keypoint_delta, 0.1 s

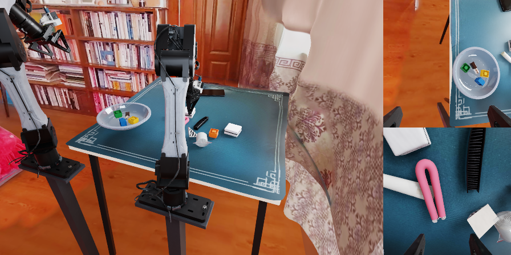R -27 420 793, -5 100 1, 82 4 -57, 51. L -509 212 874, 35 82 45, 92 -21 -33, 95. Camera 515, 0 54 84, 100 0 0

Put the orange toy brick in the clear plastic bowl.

R536488484492500492509500502 L500500500
